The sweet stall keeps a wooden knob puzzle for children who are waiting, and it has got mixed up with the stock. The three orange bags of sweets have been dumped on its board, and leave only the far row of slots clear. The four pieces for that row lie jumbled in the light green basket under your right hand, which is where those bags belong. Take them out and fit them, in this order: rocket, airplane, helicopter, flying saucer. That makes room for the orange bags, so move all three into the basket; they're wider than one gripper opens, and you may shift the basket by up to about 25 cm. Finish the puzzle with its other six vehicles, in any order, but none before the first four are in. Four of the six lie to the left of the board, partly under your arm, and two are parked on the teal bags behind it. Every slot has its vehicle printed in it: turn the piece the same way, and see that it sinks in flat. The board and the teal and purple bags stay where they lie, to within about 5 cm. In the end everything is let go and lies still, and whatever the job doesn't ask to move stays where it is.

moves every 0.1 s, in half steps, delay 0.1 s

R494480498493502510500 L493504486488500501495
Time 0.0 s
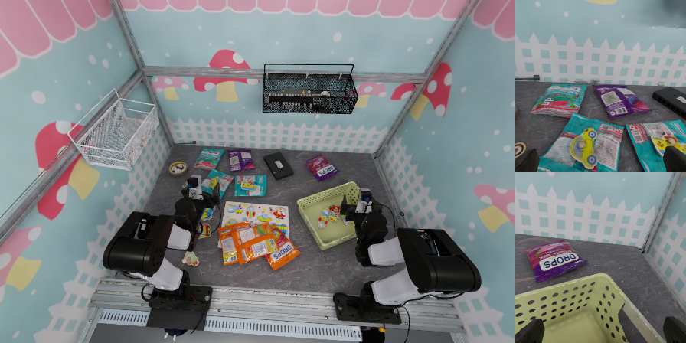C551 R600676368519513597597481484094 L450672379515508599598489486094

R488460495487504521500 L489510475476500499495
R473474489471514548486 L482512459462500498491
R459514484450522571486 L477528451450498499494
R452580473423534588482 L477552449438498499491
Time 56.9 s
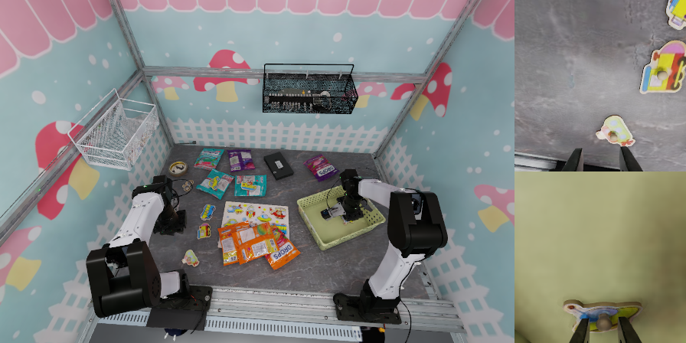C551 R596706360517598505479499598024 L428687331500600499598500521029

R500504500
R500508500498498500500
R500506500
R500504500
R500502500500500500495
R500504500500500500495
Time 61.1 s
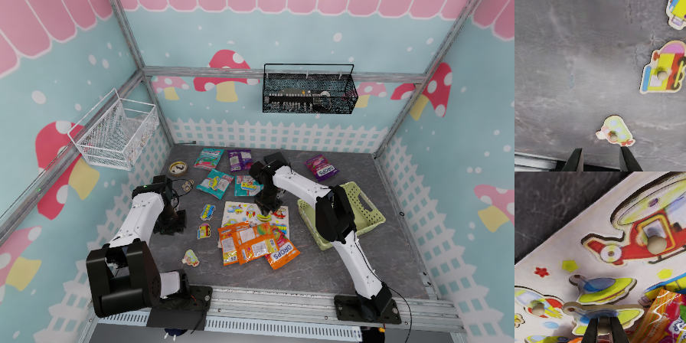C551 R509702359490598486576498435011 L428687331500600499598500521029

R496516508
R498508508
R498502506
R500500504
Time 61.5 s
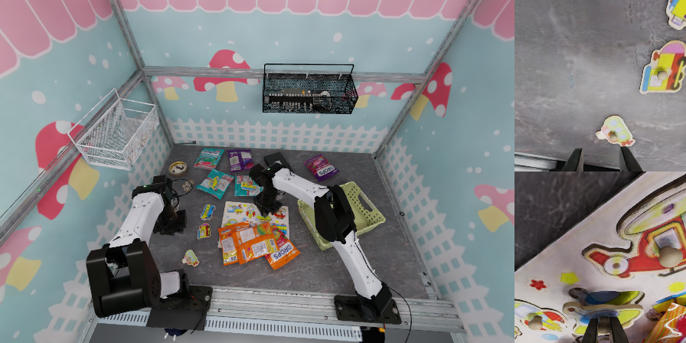C551 R508704360489598487576500435011 L428687331500600499598500521029

hold
hold
R504498502
R504498502
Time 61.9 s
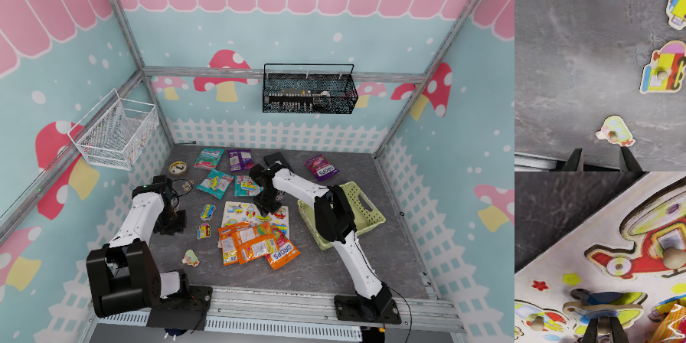C551 R508704360488598487576501435011 L428687331500600499598500521029

R502496502
hold
R500496500
R500496500
R500496500
R504496502502500502500
R506496504504502502500
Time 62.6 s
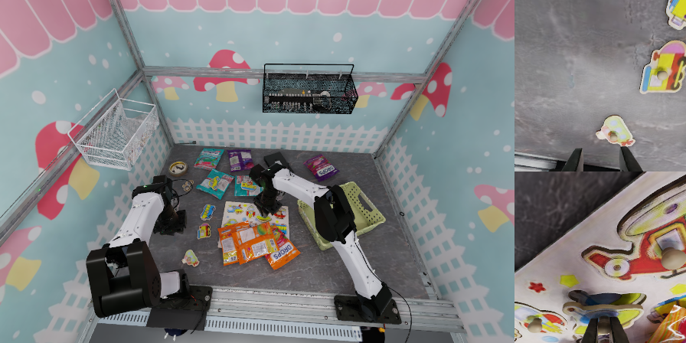C551 R508704360488598487576500435011 L428687331500600499598500521029

R506494504
R502484508508502504500
R503484510508502502500
R503484510506502502500
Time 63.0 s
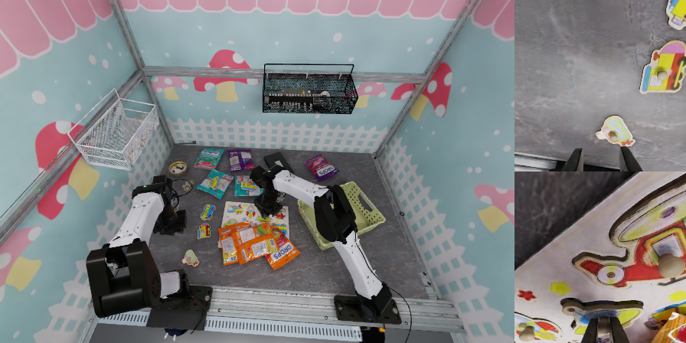C551 R509706359488598487575500434011 L428687331500600499598500521029

R502484508506500502500
R502486508
R502486508506500502500
R500486508
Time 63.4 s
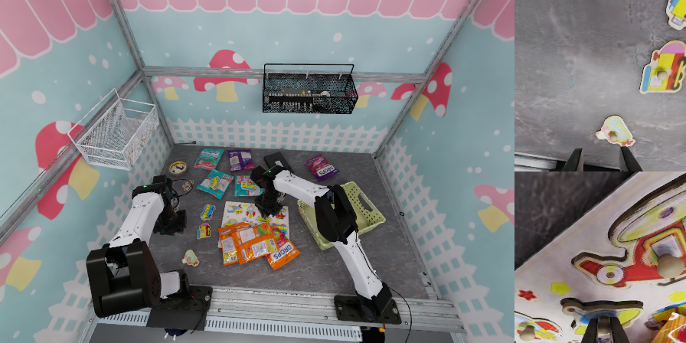C551 R509706359488598487575501434011 L428687331500600499598500521029

R500486508
R498486506
R498490504
R498494502
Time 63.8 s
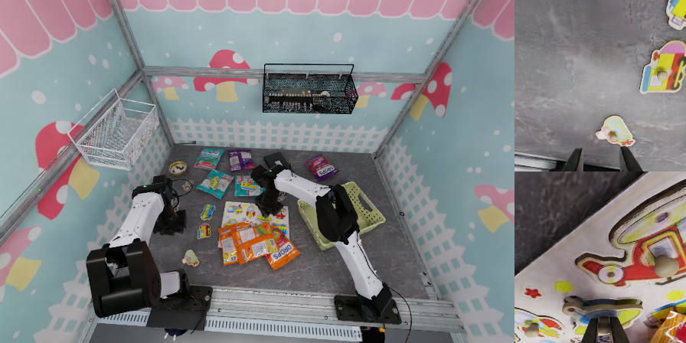C551 R509705360488599489575502434011 L428687331500600499598500521029

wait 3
R500502500
R500506500498500498500
R500512498
R502516496
R502518496496498496500
R504522496496498496500
R504520496496498496500
R504520496496498496500
R504520496496498496500
R504520496496498496500
R504520496496498496500
R504520496496498496500
R504520496
R504518496
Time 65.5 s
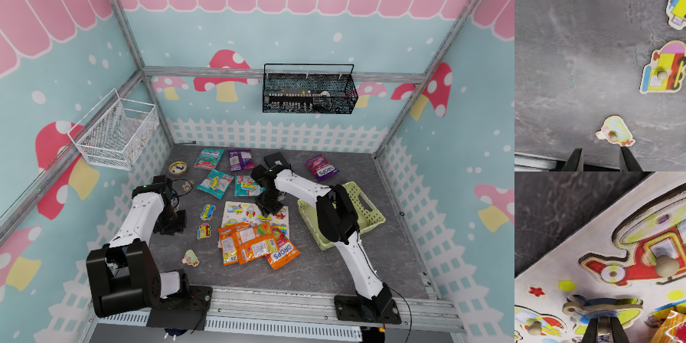C551 R509705360488599489575502434011 L428687331500600499598500521029

R502510498
hold
hold
hold
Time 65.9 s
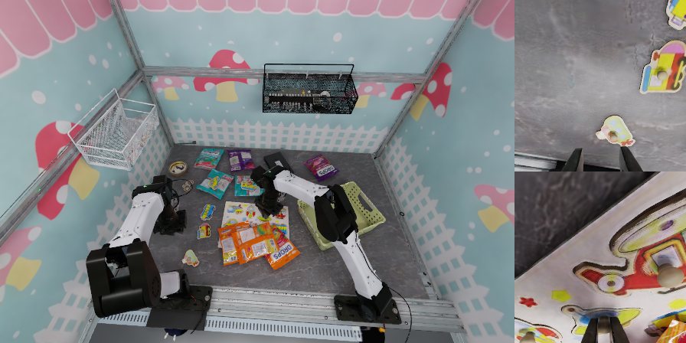C551 R510707360489599488575500434011 L428687331500600499598500521029

R502500498498502500514
R500500498498502500514
R500500498498500500510
hold
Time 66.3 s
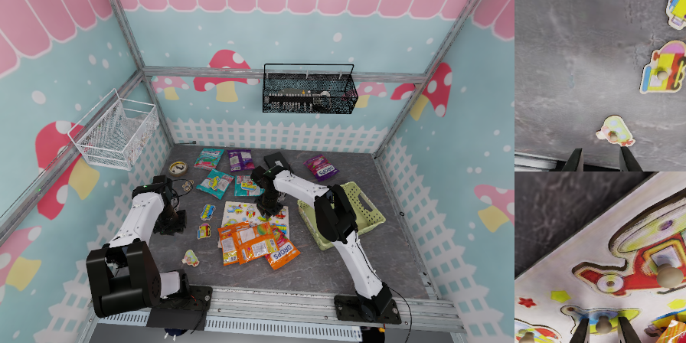C551 R510707360489599488575500434024 L428687331500600499598500521029

hold
hold
R500474498
R500450498
R498418500
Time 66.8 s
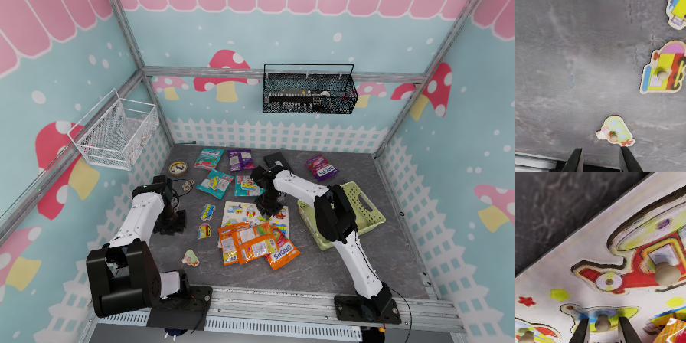C551 R510705360489599487575500434024 L428687331500600499598500521029

R500400498
R503374486504490502500
R510360471508480502500
R513392447526450501507
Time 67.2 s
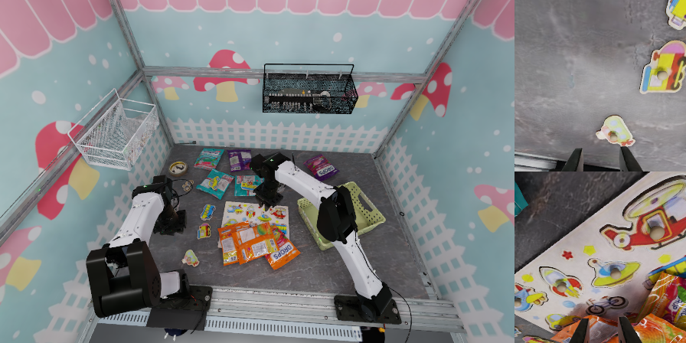C551 R508689362487599490577504436024 L428687331500600499598500521029

R510414431546422505506
R502436420564400504508
R481450441579390512505
R468462468587390509508
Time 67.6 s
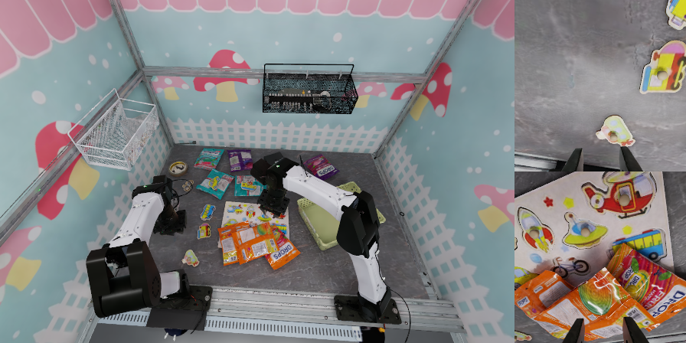C551 R512681347491600499594508468033 L428687331500600499598500521029

R469472478588392503505
R467472484586398497506
R467468484586404493500
R469468488582416489500
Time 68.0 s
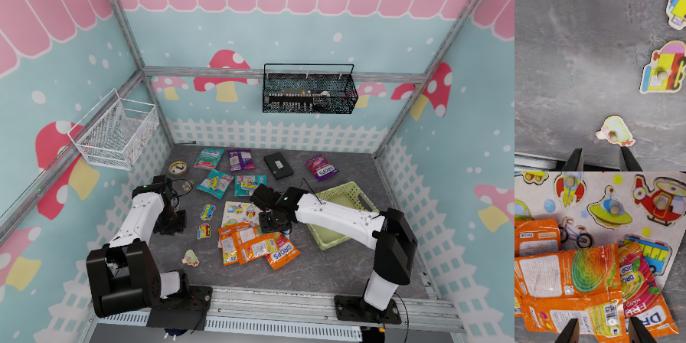C551 R512682336487596525597507525041 L428687331500600499598500521029

R471468488577424488500
R473472489571432486500
R477472489569440484500
R477472489563446484500
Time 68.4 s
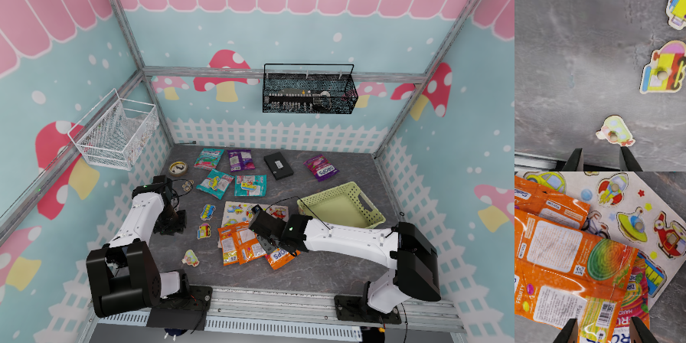C551 R510683329483587546577483562042 L428687331500600499598500521029

R479472489561452485500
R479472489555458487500
R483474489553462487500
R483474489551466489500
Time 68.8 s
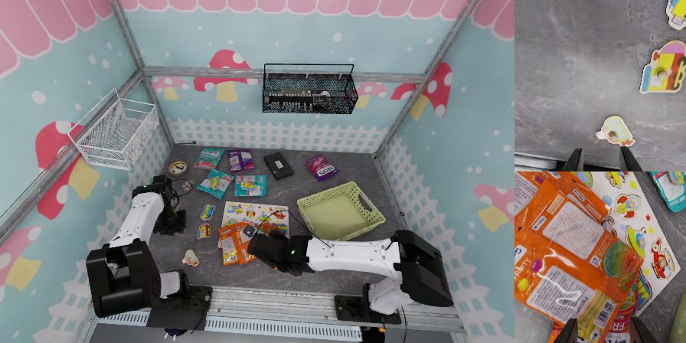C551 R509685324480576561551455573042 L428687331500600499598500521029

R485476487549468489500
R485474487547470487500
R483474485547472487500
R485476483547474487500
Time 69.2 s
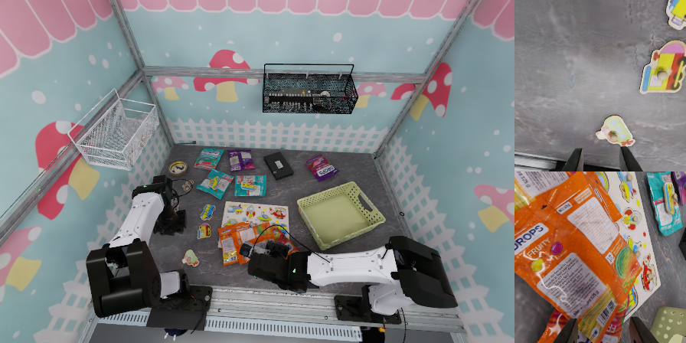C551 R508687320477567571529435570042 L428687331500600499598500521028

R487482481547476483500
R491488480545478481500
R491492482545478479500
R493494480545480477500
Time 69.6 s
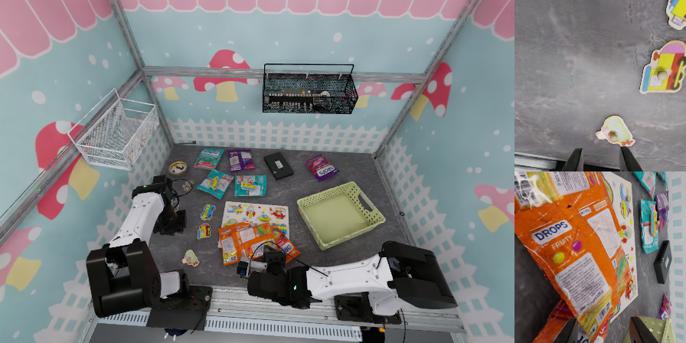C551 R507687315474556579508420559042 L428687331500600499598500521028

R495494480545480475500
R493492480541484480500
R497490482539486482500
R498486492528494492500
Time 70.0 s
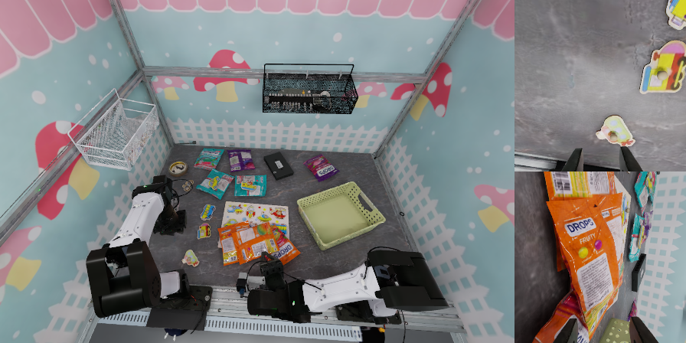C551 R506689311473547584490412546042 L428687331500600499598500521028

R500484498520498499500
R500482502512502507500
R500484502509502510500
R500488500507502510500
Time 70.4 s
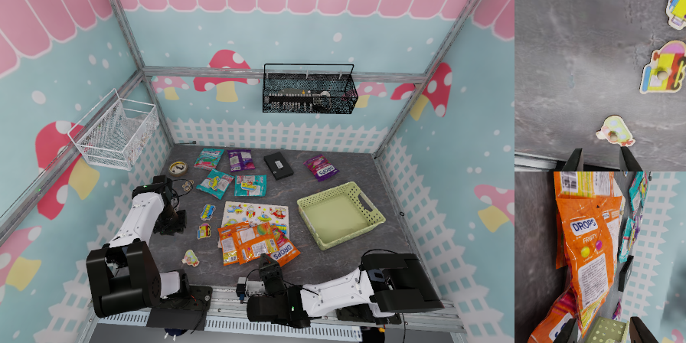C551 R506689311473541587483409538042 L428687331500600499598500521028

R500490500505500510500
R500492498504500508500
R500492500502500506500
R498490498
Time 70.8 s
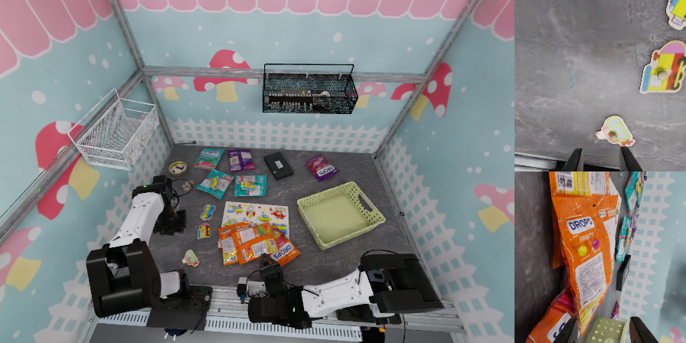C551 R506689311472539588485408536042 L428687331500600499598500521028

R498492500
R500494500
R500496500
R500496500
hold
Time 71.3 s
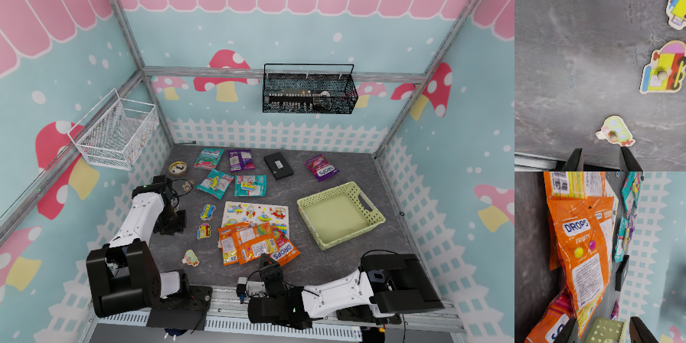C551 R506688311471538588487407535042 L428687331500600499598500521028

hold
hold
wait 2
R494518502
R488534503
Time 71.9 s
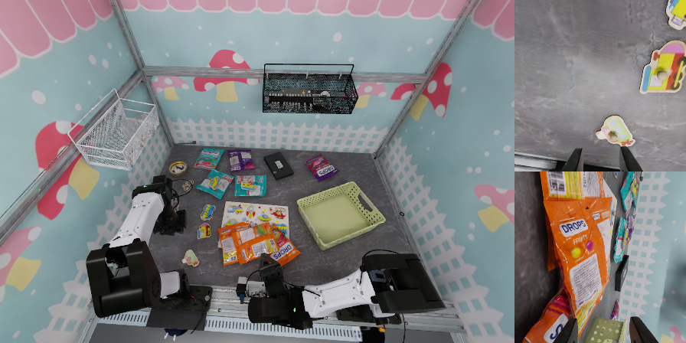C551 R506687311471538588487407535042 L428687331500600499598500521028

R484550505500502498500
R486566505
R490556505
R490540505
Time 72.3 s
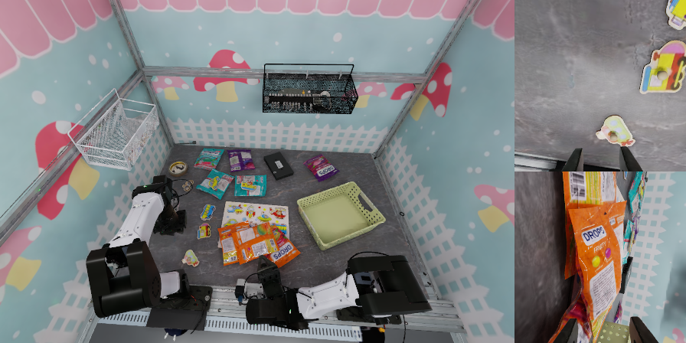C551 R505694311472538588485408535042 L428687331500600499598500521028

R492522506
R496516508
R497514514
R495516520
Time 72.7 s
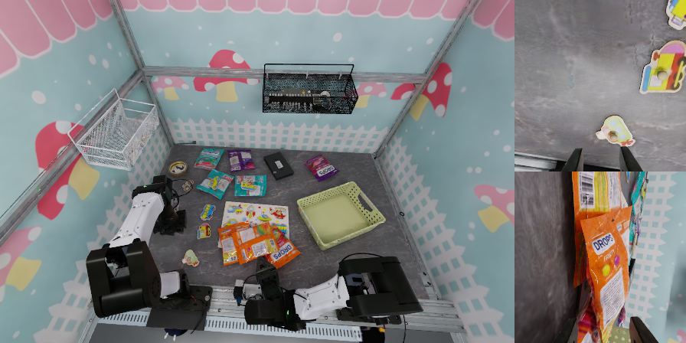C551 R503696311471537588488407535042 L428687331500600499598500521028

R492516531
R490518537
R486520541
R482520541496496496500
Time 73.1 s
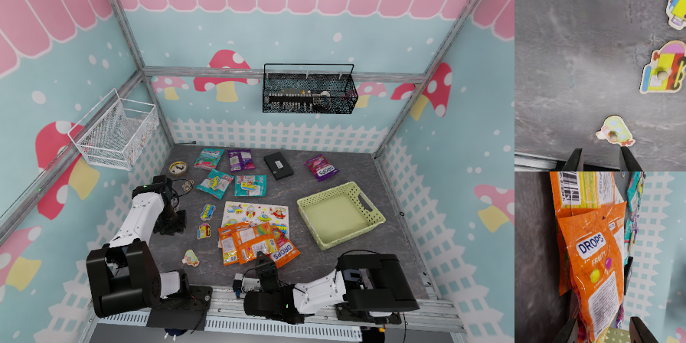C551 R503695316473536589489407534042 L428687331500600499598500521028

R480522535496496496500
R479520527496494496500
R483520515496494496500
R482516507496494498500
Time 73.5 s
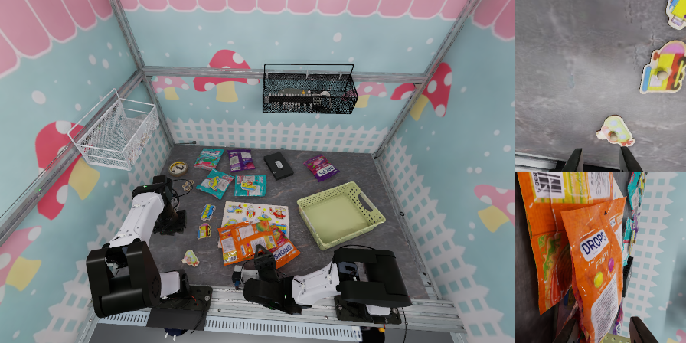C551 R502696321474537589488407535042 L428687331500600499598500521028

R484516503496496500500
R486516501
R488518501496496498494
R488516501496496498494
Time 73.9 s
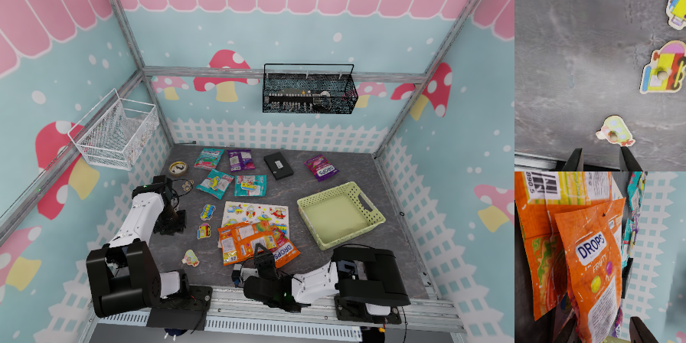C551 R501696322473537589488407535040 L428687331500600499598500521028

R490512501496498500488
R490504501498498502488
R492498500500500502488
R496498500500500502488
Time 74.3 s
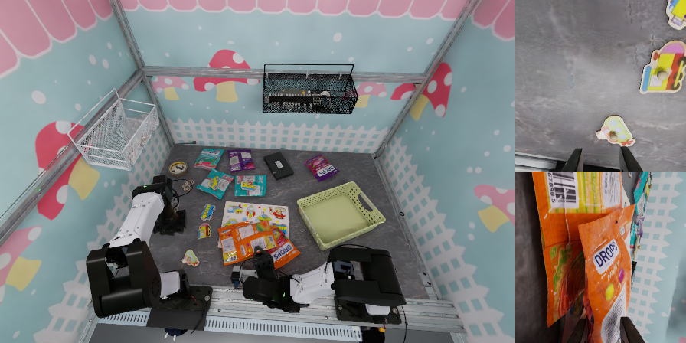C551 R500698322472538588487408536026 L428687331500600499598500521028

R498500500500500500488
R500500500500500500489
R500500500500500500491
R502500500500500500492
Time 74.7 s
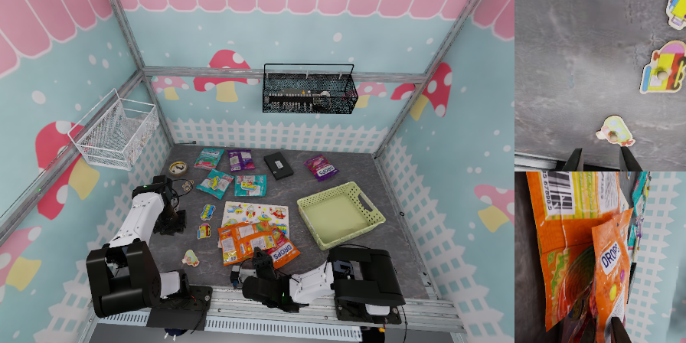C551 R500698322472538588487408536012 L428687331500600499598500521028

R502500500500500498493
R502500500500500498494
R502500500500500498494
R502500502500500500495
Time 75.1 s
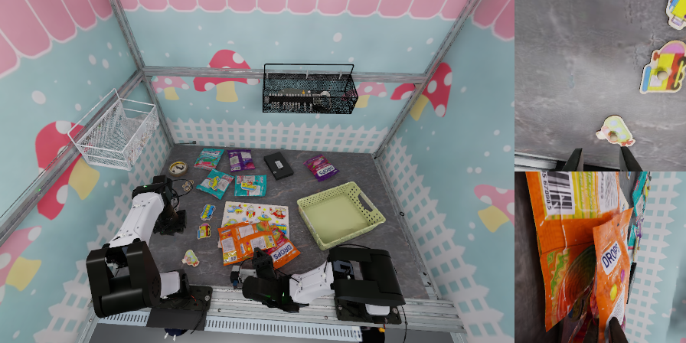C551 R500698322472538588487408536009 L428687331500600499598500521028

R502500500500500498495
R502488500500500500504
R502476500
R502460500
R502442500
R498436502
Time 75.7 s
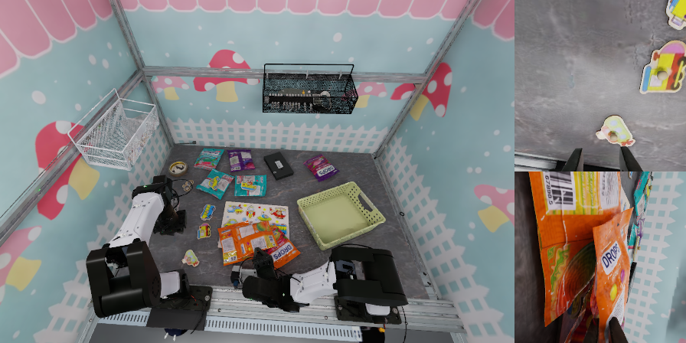C551 R501696321472540587484408537009 L428687331500600499598500521028

R496434502502502506500
R496452502502502506500
R498466502
R500474504502502506500
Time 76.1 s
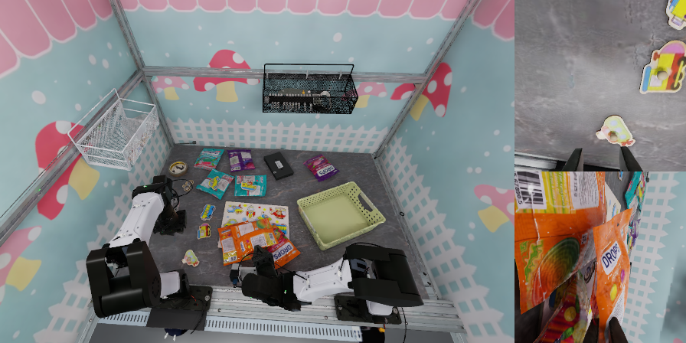C551 R500691321472540587484409537009 L428687331500600499598500521028

R498474504502502508500
R496472504504502508500
R496470502505502510500
R496474504504504508500
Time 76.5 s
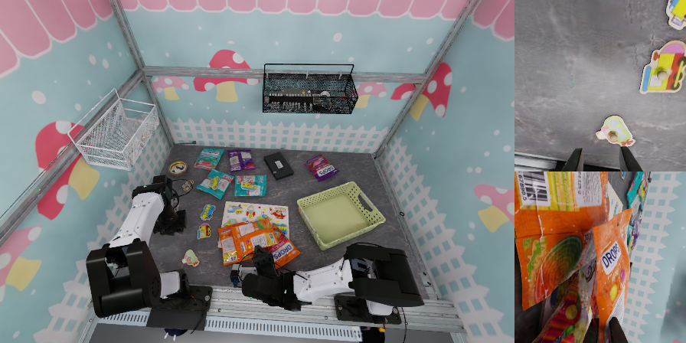C551 R500691321472541587483409537009 L428687331500600499598500521028

R498478504504504508500
R498486504502504504500
R500492504
R500494504
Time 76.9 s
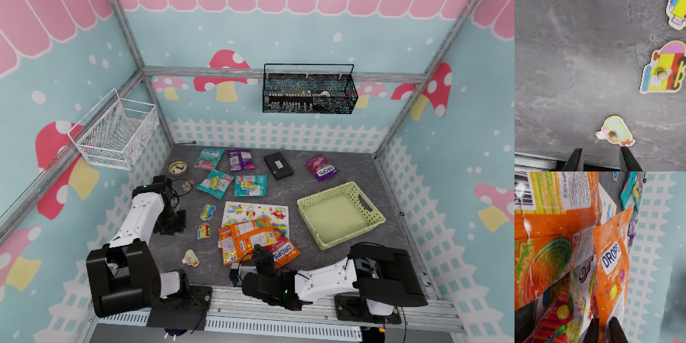C551 R500689321471540587485408537009 L428687331500600499598500521028

R502496502
hold
hold
hold
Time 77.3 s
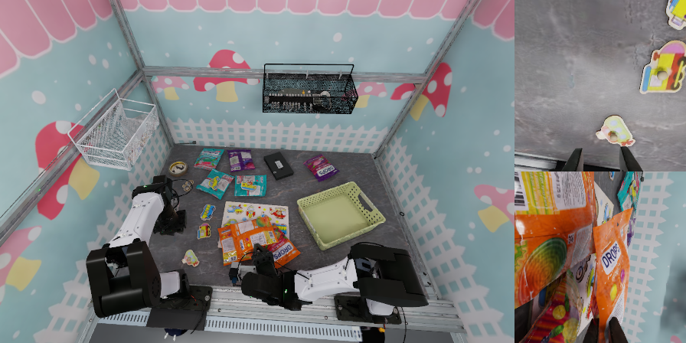C551 R500688322472539588486408536009 L428687331500600499598500521028

hold
hold
hold
R504472502
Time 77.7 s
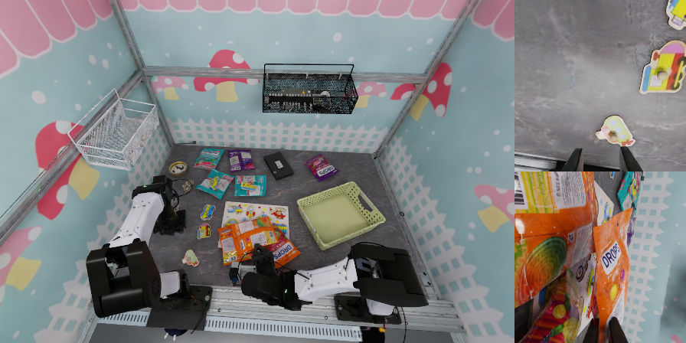C551 R500688322472539588486408536009 L428687331500600499598500521028

R510442503
R541412514494500498500
R570400526488500493500
R604420534481500485500
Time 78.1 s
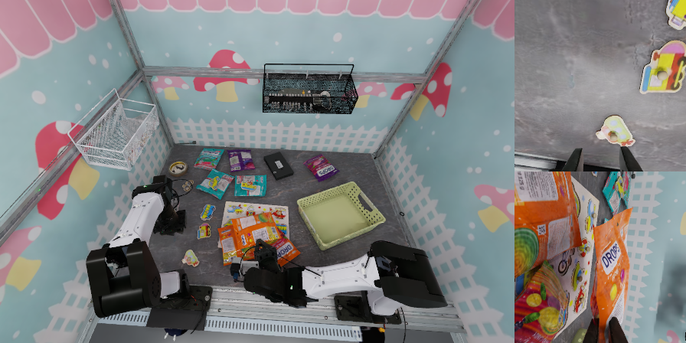C551 R503676323472538588491407537009 L428687331500600499598500521028

R622450535475496475500
R628476531470492470500
R630492527466488466500
R628500525464486464500
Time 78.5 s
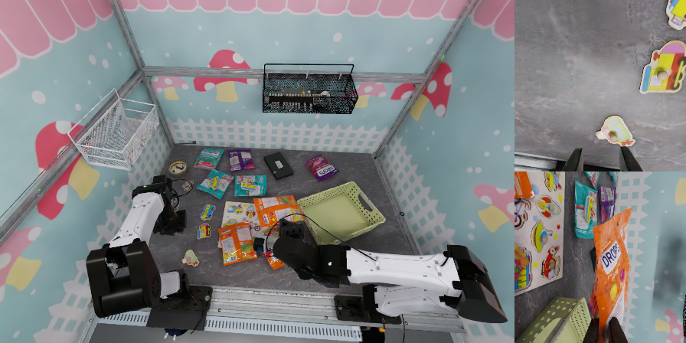C551 R523659333478544587495410544009 L428687331500600499598500521028

R623502523462484466500
R617500523460482468500
R613496522460478474500
R609500522461476476500
